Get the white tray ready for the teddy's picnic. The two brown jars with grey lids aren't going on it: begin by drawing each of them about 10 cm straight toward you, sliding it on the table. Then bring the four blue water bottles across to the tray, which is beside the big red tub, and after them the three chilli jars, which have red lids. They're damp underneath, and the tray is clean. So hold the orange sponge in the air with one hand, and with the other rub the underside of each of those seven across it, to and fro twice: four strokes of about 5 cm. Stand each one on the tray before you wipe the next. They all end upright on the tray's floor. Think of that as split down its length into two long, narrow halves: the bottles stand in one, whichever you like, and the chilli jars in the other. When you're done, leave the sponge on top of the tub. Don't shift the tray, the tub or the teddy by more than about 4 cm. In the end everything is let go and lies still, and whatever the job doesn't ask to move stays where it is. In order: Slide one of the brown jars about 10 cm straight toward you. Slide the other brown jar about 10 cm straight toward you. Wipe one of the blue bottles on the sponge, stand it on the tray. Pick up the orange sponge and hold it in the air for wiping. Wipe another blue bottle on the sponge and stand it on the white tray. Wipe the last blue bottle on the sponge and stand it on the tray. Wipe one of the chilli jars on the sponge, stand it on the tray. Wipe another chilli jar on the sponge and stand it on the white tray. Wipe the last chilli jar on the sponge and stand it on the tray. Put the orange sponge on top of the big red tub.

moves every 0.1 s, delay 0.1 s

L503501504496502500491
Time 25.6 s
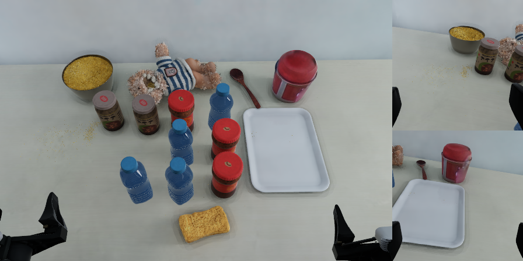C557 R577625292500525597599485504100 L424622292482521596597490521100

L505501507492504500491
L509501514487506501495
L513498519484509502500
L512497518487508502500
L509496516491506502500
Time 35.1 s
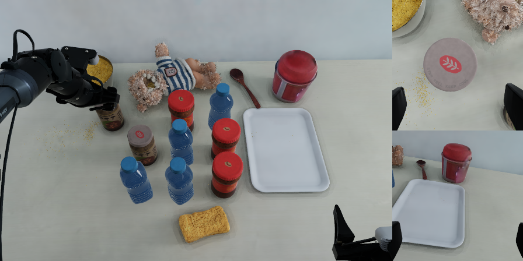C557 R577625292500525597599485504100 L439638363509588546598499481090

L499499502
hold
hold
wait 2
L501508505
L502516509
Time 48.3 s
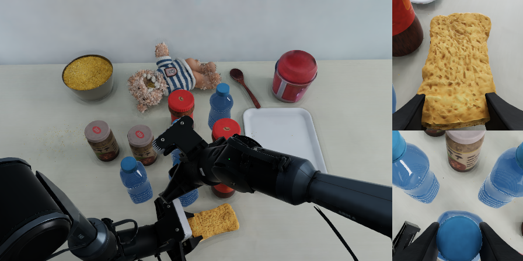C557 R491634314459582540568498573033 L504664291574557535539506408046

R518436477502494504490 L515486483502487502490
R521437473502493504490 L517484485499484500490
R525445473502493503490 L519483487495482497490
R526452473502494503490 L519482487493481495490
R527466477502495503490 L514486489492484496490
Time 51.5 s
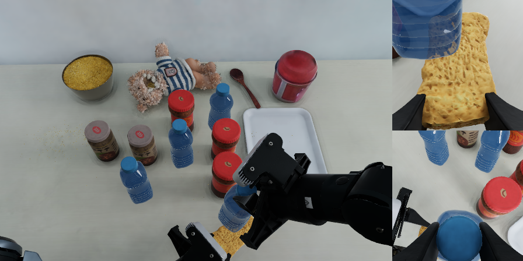C557 R520614291450577539561499579033 L515655280561558554566500425045

R523509473497500496490
R515508485497501496490
R500507507498501497490
R488506522
R480505533
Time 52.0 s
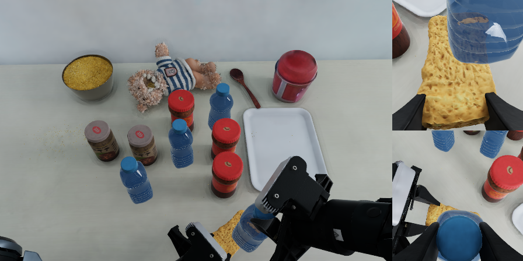C557 R525614285451579537561500579033 L515655280561558554566500425045

R474504537
R482505527
R490506515
R506507494
R517507479
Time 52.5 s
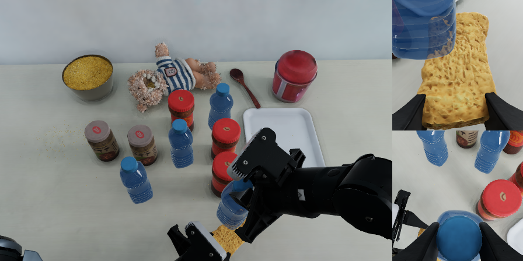C557 R518614294451579538561500579033 L515655281561558554566500425045

R525508468
R529508462498500497490
R523509472498500496490
R515508485498501496490
R500507507498501497490
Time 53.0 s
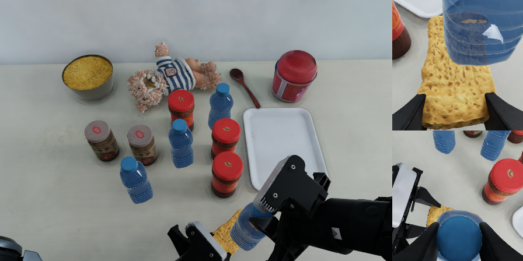C557 R525614284450578538560500580033 L515655281561558554566500425045

R488506522498501497490
R479506533
R473505539
R481505528
R491506515
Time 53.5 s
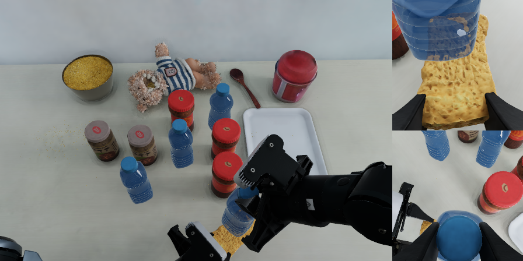C557 R519614293452579537561500579033 L515655281561558554566500425045

R498507504
R501507501
R501506501
R501506501
R501505501
R501504501
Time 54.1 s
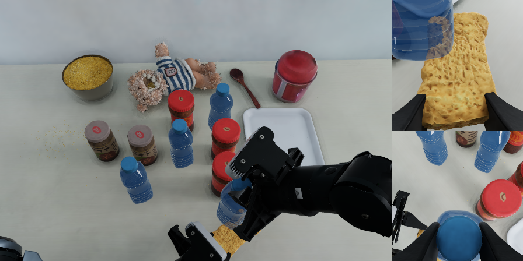C557 R517615295452579537561500579033 L515655281561558554566500425045

R501503500
R501502500
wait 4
R508493503500503500490
R515485506500506500490
R534480520500514499490
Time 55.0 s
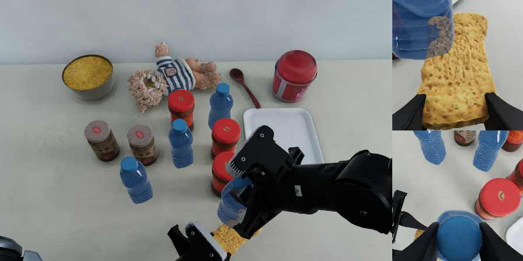C557 R518615296453580538562500578033 L515655281561558554566500425045

R550476531500522500490
R557484547501527501490
R557494557502530501490
R551504565502528501490
R545511571502525502490
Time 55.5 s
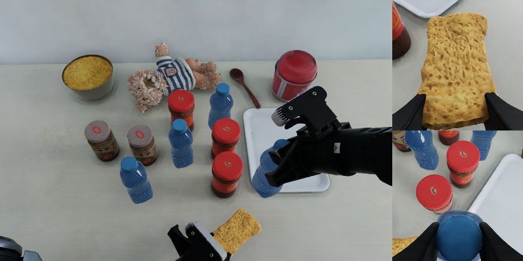C557 R539611314470581550585499553033 L515655281561558554566500425045

R542514576503522502490
R540514577503519502490
R539515576504516501490
R539516576504514501490
R538518574504512501490
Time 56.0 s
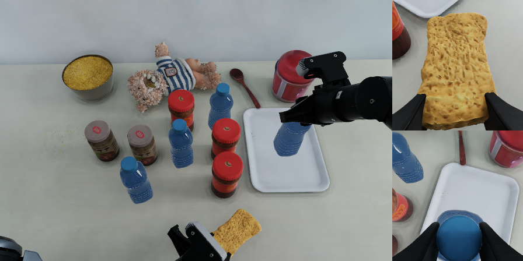C557 R557621345486582556597499526033 L515655281561558554566500425045

R537519572504510501490
R529519557504507501490
R521519543503505501490
R510514525503502501490
R503509515503501501490
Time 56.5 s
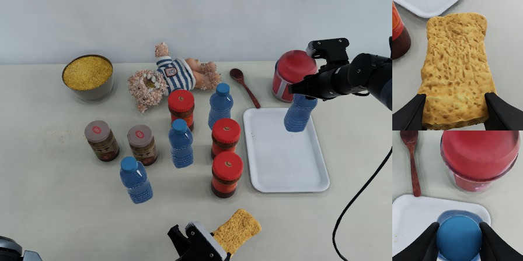C557 R570634369492581558599499514033 L515655281561558554566500425044

R499500508503500501490
R499499503
hold
hold
hold
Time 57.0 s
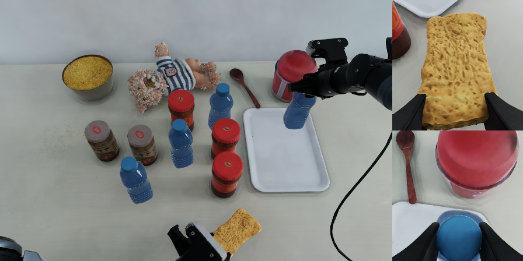C557 R570635371492580560599499514033 L515655281561558554566500425044

hold
hold
R499501501500501500534
R499502500500501500534
R499493496501499498527
R498486489500497496508
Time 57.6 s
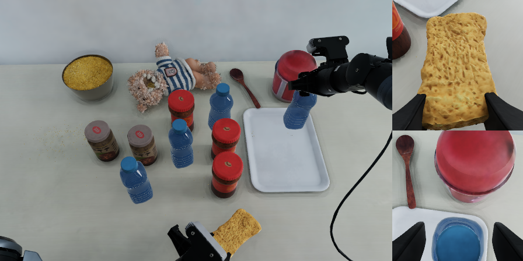C557 R571634373492578562599499514061 L515655281561558554566500425045

R494480483502491489500
R489478478505487483500
R478485473503484482500
R470490473502483484500
R453495468497484491500
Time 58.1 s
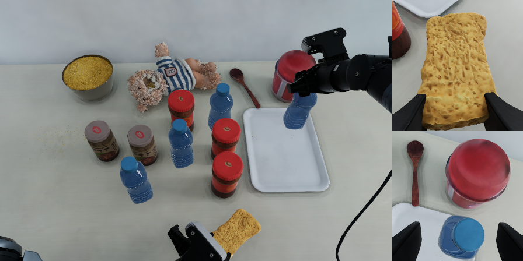C557 R566624368495573568595482526065 L515655281561558554566500425045

R439499462492486496500
R429503457488488501500
R425506453486490503500
R425506454488491505500
R426503456490491506500
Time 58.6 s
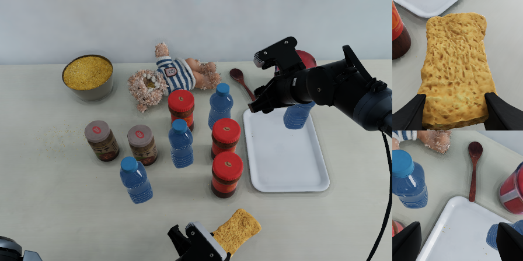C557 R538622355482577561587484546065 L515655281561558554566500425044

R426503457491491506500
R426503457491492505500
R430506460492492504500
R435511463493492503500
R454517475495494500500
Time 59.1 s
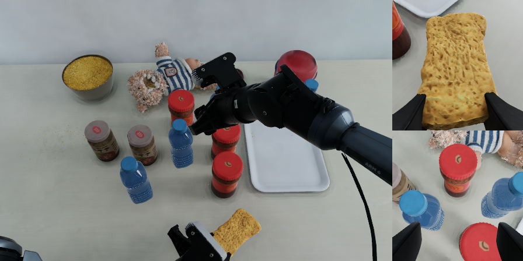C557 R505620339465578552581498559065 L515655281561558554566500425044

R469520486497497499500
R486516494498499498500
R496511497498500497500
R501508498498500497500
R503507497499500497500
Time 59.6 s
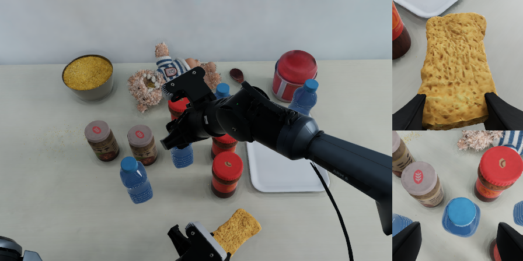C557 R493623334460578549578501562065 L515655281561558554566500425044

R504508496498500496500
R504509496498500496500
R504509496498500497500
R504508496498500497500
R503506497498500498500
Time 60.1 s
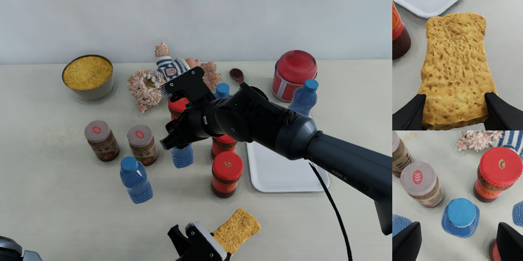C557 R493624334461578549578500562065 L515655281561558554566500425044

R502504498
R501502499
hold
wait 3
R497507504
R493515509
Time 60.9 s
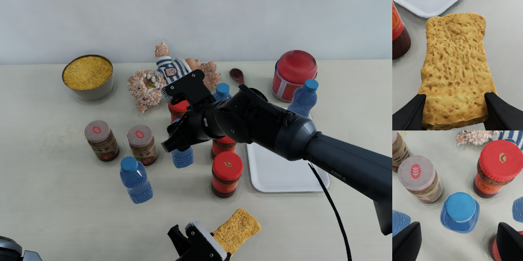C557 R494625334463580548578500562065 L515655281561558554566500425044

R489522515
R485523520
R485515519503500502500
R488508517503500503500
R492500513503501503500
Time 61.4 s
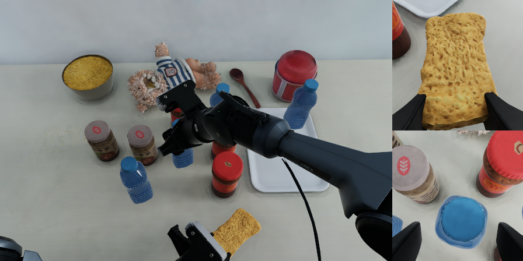C557 R491637337465582545578499562065 L515655281561558554566500425044

R495495510503500503500
R496492508503500503500
R497492507503500503500
R497492507503500503500
R497492506503500502500
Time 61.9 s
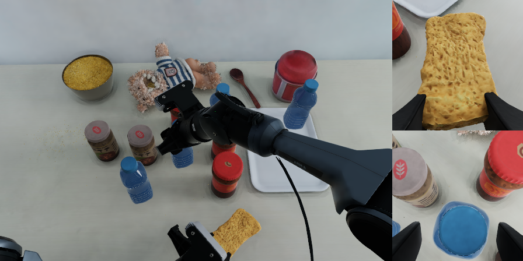C557 R490638339465582546578499562065 L515655281561558554566500425044

R497493505
R498496503
R499498501
hold
hold
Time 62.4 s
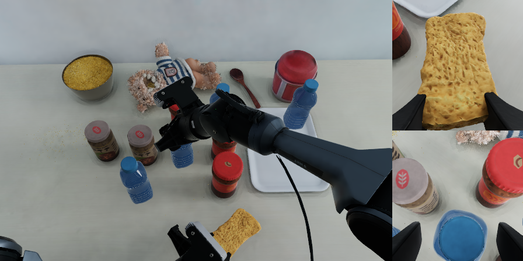C557 R489636340463580547578499562065 L515655281561558554566500425044

hold
R500500500500500500460
R500500500500500500460
R500500500500500500460
R500500500500500500467
R500500500500500500468
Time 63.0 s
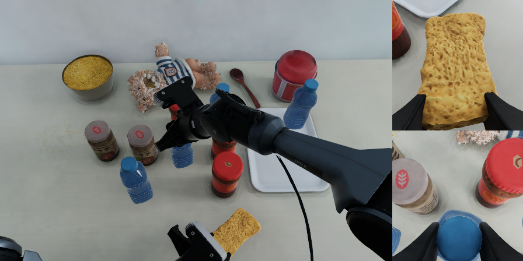C557 R489636340463580548578499562033 L515655281561558554566500425044

R500500500500500500468
R500490498
R501480497
R503469483500496500490
R504458471501493501490
R505449452502489502490
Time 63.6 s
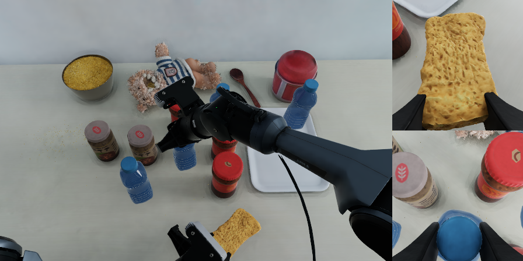C557 R491634338465582545578499563033 L515655281561558554566500425044

R505445439503486504490
R509448430503483504490
R513453428502482504490
R525458434502485503490
R535460440502488503490
